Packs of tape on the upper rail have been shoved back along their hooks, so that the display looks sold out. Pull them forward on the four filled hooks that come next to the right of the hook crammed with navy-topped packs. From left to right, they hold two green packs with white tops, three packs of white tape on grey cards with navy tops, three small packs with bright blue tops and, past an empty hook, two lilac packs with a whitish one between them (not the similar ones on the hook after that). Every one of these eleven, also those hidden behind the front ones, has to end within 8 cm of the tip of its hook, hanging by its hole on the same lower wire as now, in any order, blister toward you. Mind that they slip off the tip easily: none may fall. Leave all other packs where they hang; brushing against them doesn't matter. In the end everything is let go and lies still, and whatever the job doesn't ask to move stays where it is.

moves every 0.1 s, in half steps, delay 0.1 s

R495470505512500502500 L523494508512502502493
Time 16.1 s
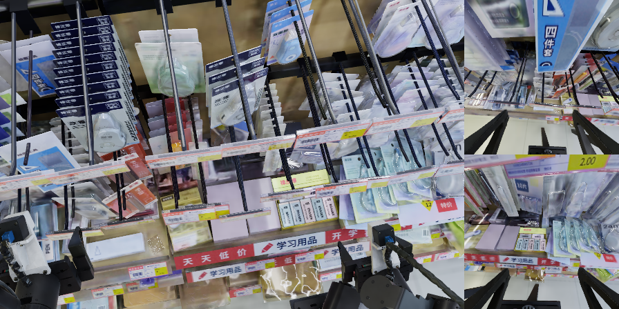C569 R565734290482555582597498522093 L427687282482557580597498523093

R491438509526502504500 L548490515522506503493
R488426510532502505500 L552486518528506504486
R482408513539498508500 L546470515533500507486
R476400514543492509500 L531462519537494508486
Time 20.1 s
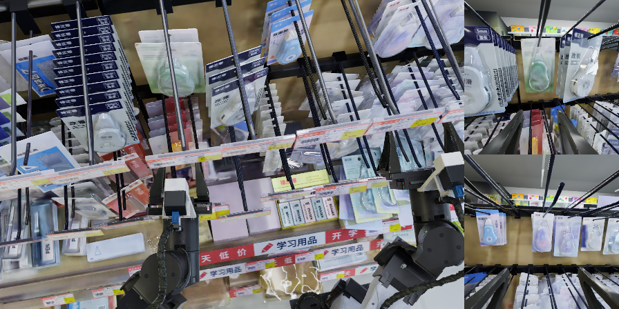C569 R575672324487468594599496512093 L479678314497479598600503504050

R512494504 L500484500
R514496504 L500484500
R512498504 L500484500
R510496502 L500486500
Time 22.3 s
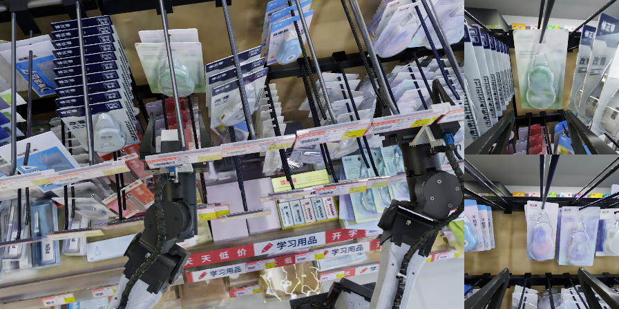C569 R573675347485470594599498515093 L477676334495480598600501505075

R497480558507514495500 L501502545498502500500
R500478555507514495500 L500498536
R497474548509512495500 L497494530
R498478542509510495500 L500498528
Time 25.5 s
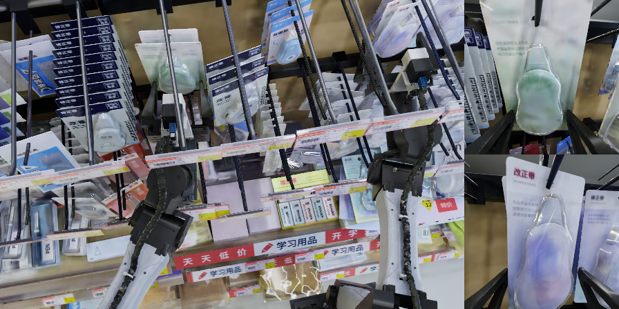C569 R571674367491469595600497508093 L477675345496481598600501504075

R498490500
R500494500
hold
hold
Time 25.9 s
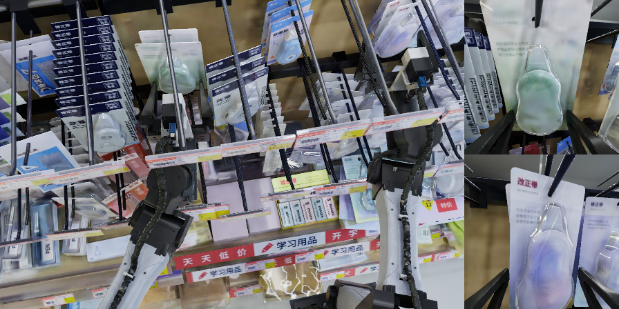C569 R570672367491468594600496508093 L477675345496481598600501504075

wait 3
R496500501 L498502500498500500493
R493498503 L498502500498500500493
R490498511 L498502500498500500486
R492500515 L500502500498500500486
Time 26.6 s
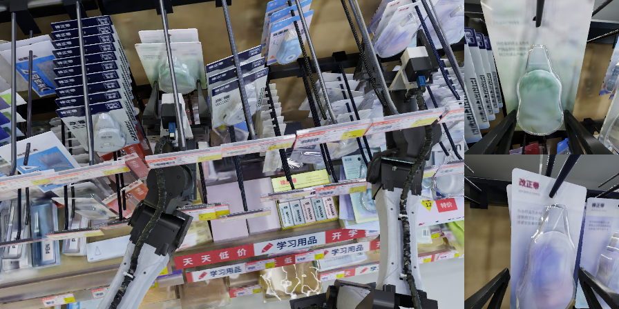C569 R569671368491467594600495508093 L476675346496481598600501504064

R492502523 L500502500498500500486
R494504525 L500504500498500502486
R494502527 L500502500500500502493
R496502526 L500502500500500500493
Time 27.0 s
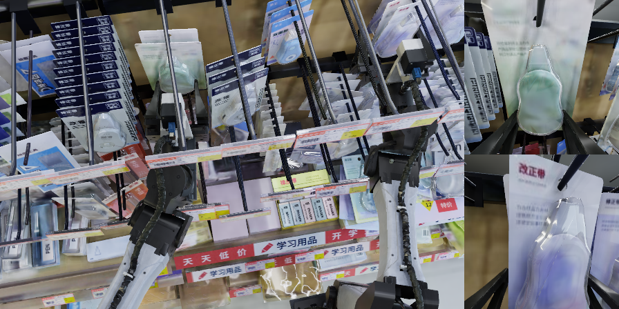C569 R568672372491468594600496508093 L476675346496481598600500504060

R498500516 L500502500500500500493
R498498514 L500502500
R496496512
R494496513
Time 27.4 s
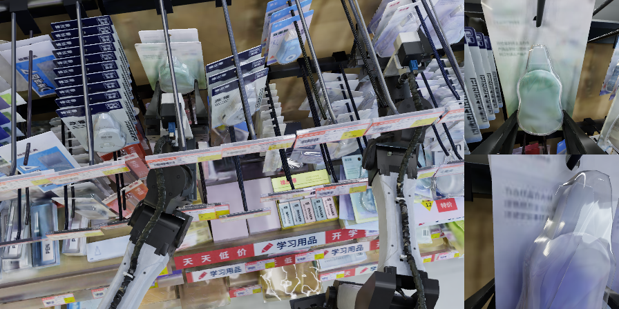C569 R568672375491468594600496508093 L476675346496481598600500504060

R494500515
R495502517
R496502514
R497500510
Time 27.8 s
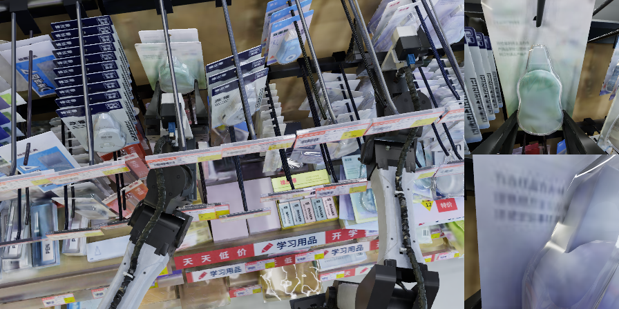C569 R567672377491468594600496508093 L476675346496481598600500504060

R497500506
R497498504
hold
hold
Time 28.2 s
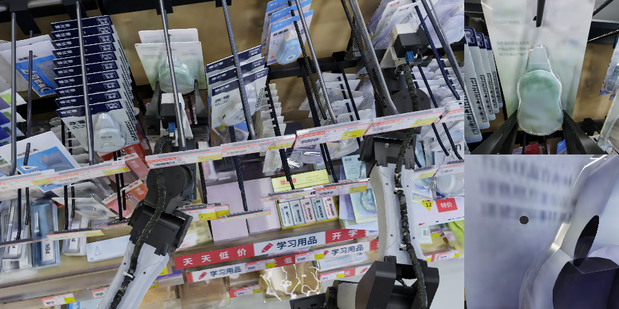C569 R567672378491468594600496508093 L476675346496481598600500504060

hold
R498500502500500500493 L501502496498486502490
R498500502500500500493 L499502494496472501490
R500500500500500500486 L495502491494460501490
R500500500500500500486 L493502491491452503490
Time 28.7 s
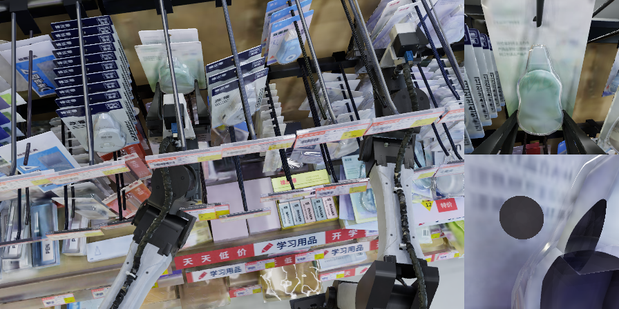C569 R567672378492468594600496507083 L477675345487481597599500513060

R500500500500500500486 L490502488491448505490
R500500500500500500493 L486502488489446506490
R498500500500498498493 L484500485489446508490
R498500500500498498493 L484500483489448508490
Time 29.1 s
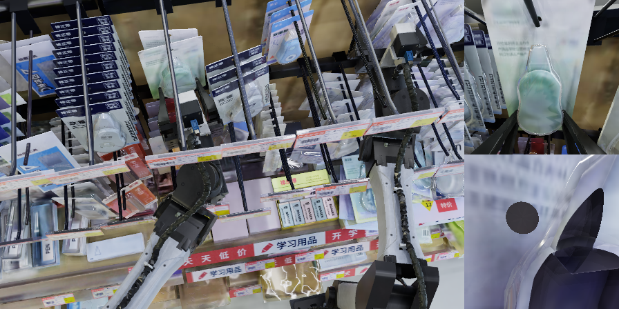C569 R567672378492468594600496507082 L477676344465484592593502536060

L484500483491450509490
L486500484491454509490
L488500486491462509490
L492498487493470507490
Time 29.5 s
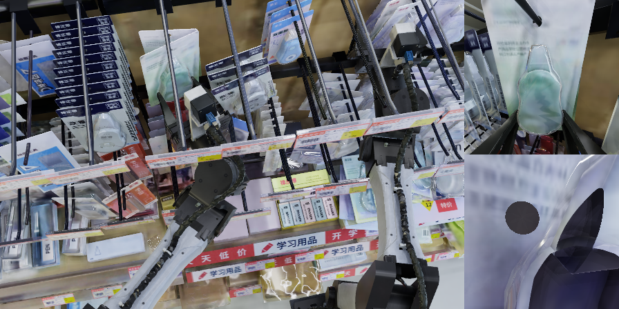C569 R567672378492468594600496507082 L475675343446485583583506555060

L494498487493480505490
L497498491495488503490
L499498492496494501534
L501500494496496501534
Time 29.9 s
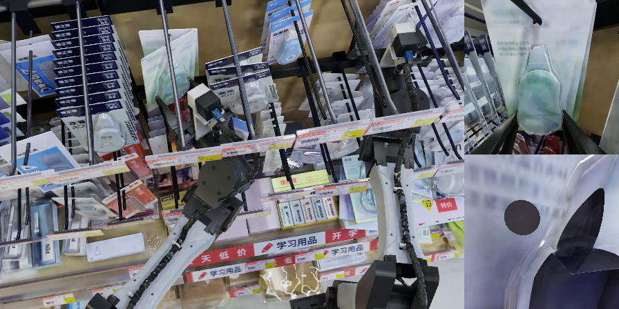C569 R567672378492468594600495507082 L474675342440485579578509561071

L505498497498498502522
L506498499
L508498499
L510500502
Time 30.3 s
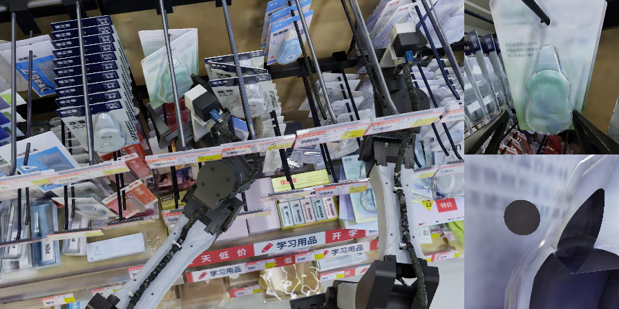C569 R567672378491468594600495507082 L473675341439485578578508563092

L512502498500514498500
L515504494503524492500
L517506496505536493500
L513500494507544493500
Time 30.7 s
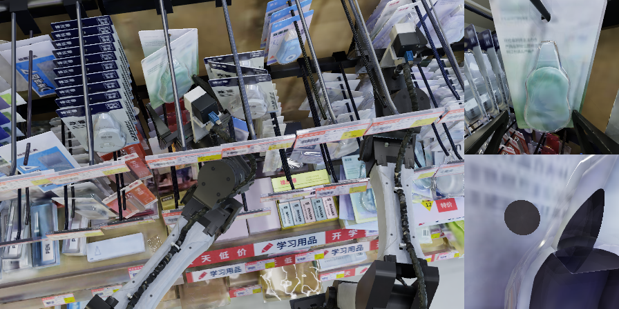C569 R567672378491468594600495508082 L474677341443485581581505558092

L514498502505550497500
L515502510502552498500
L519506521500552502500
L524512526499550504500
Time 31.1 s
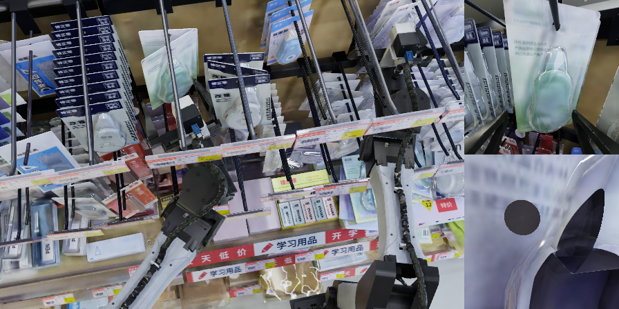C569 R567672378491468594600495508082 L473675342460483590591499541092

L527512522497540504500
L528510518497534504500
L524506514497530504500
L518504513499526504500
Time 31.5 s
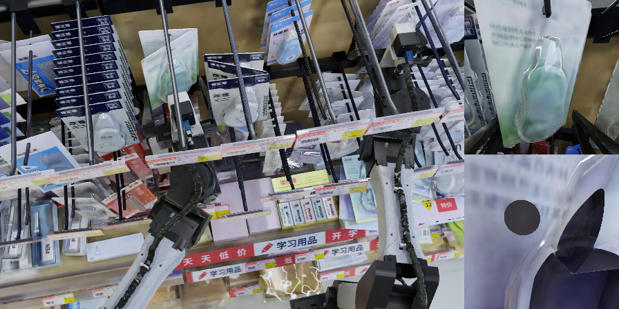C569 R567672378491468594600495508082 L475677346474482595596500526092

L513504506498520502500
L514504504498518502500
L514504504498518502500
L510502502498514502500
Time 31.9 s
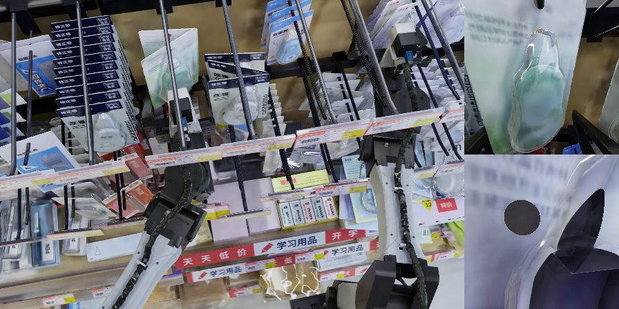C569 R567672378491468594600495507082 L476677348481482597598500519092

L508502499498510502500
L509502495498508502500
L507502495498506502500
L505502495
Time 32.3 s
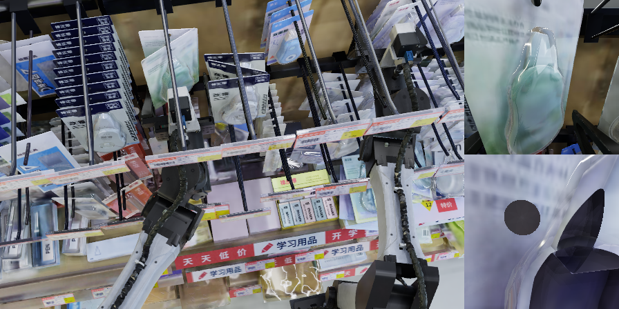C569 R567672378491468594600495507082 L476677348484482597599500517092

L503502494
L503502494
L503504494
L503504494
L503504494
L503502494
L503502494
L503502494
L501500494
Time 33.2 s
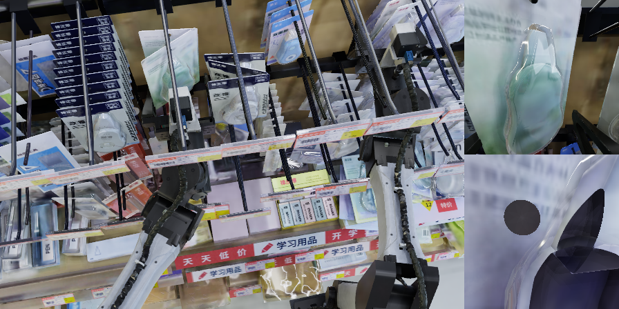C569 R567672378491468594600495507082 L476677348484482597599501516092

L501500494
L501500494
L501500494
L501500494
L501498494
L499496494
L501498496
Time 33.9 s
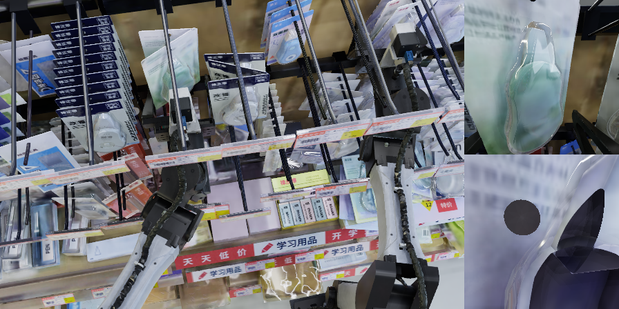C569 R567672378491468594600495507082 L477677348485483597599501515092

hold
hold
hold
R502500500500500500514 L498500510
R500500500500500500508 L497500520
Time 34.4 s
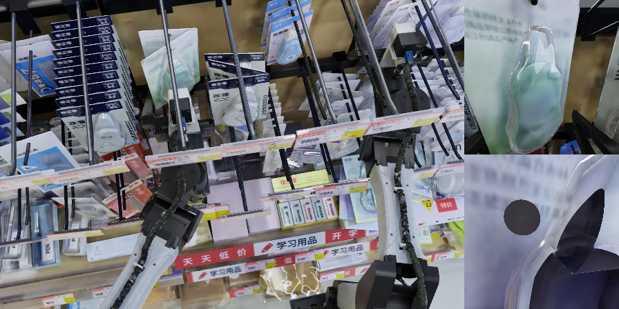C569 R567672378491468594600495508084 L477677348486483597599501515092

R502500500500500502506 L496498528
R504502501 L499498532500498500500
R504502501 L503498533
R504502501499500508500 L503500531
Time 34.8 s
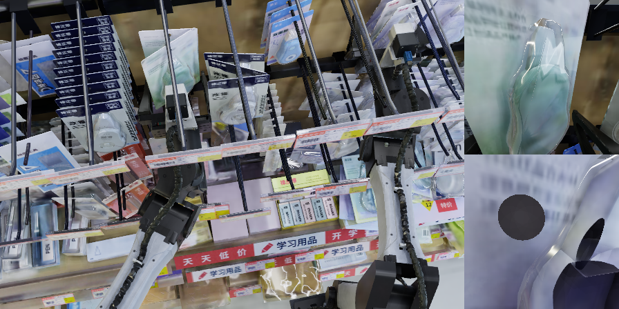C569 R566672378490468594599494508091 L475677350485483597599501516092

R504502501498498514500 L502500529
R504502503498498516500 L500496528
R504504503497496520500 L502496527
R504504503496494524500 L502496525
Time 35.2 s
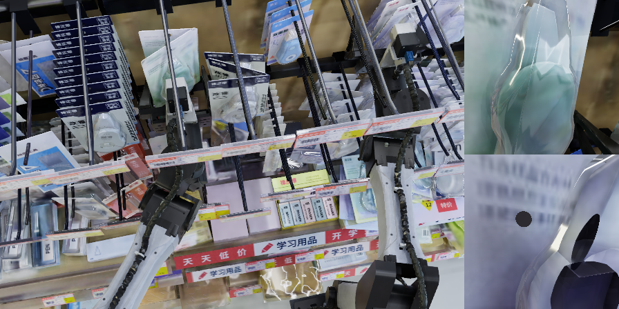C569 R566671378490467594600497509091 L475678353485483597599501516092

R504504503497494522500 L505498521
R504504503495496519500 L504498517
R504506503496498514500 L504498515
R504506503496500512500 L504498513
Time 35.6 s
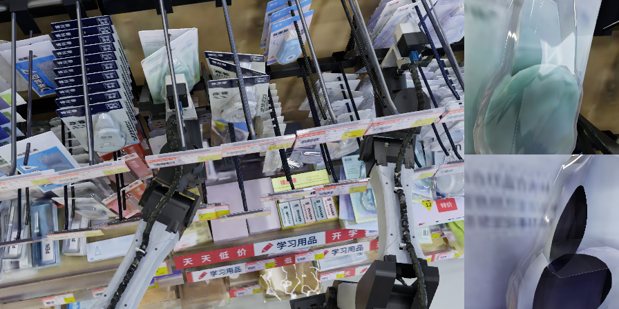C569 R566671378490467594599503512091 L475678354485483597599501516092

R503506505497500510500 L504498513
R503506505497500510500 L504498513
R503506505497500508500 L504498513
R503506505497500508500 L504498513
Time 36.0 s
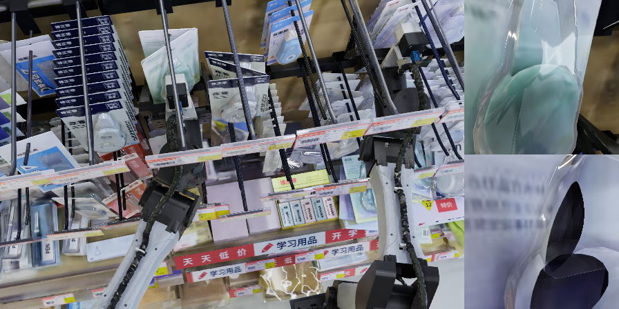C569 R566671378490467594599504512090 L475677354485483597599501515092

R503506505497500508500 L502500510
R503506505497500508500 L501500506
R503506505497500508500
R503506505497500508500
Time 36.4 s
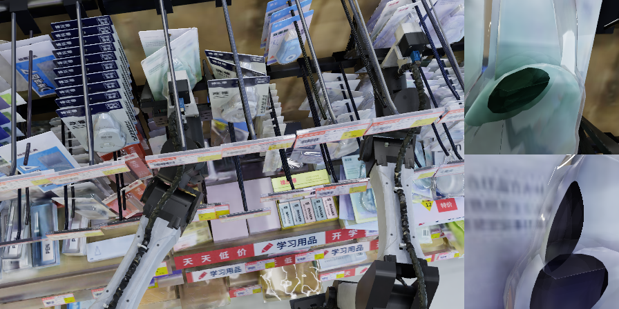C569 R566671378490467594599504512091 L476678355485483597599501515092

R503506505497500508500
R502506502497500506500
R502506502
R504506503
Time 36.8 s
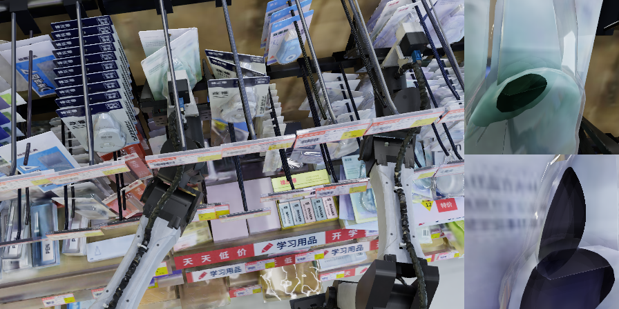C569 R566671378490467594599506513091 L475677355485483597599501516092

R502506502
R502506502
R502504502
R502504502
R502506502
R502506502
R502506502
R502506502
R502506502
R502506502
R502504502
R502504502
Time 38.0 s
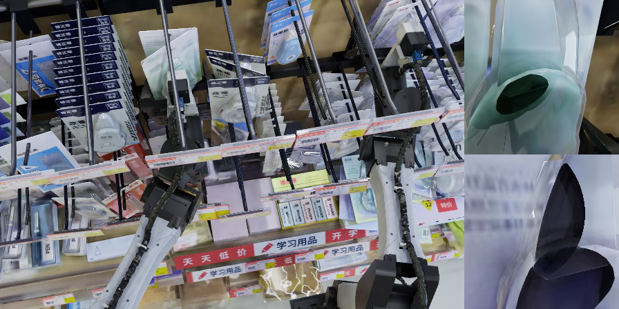C569 R567671378491467594599507512090 L475677355485483597599501516092

R500504502
R500504500
R500504500498500500493 L500500500500498500493
R500504500498500500493 L500502500500498500493
R500504500498500500486 L500500500500498500486
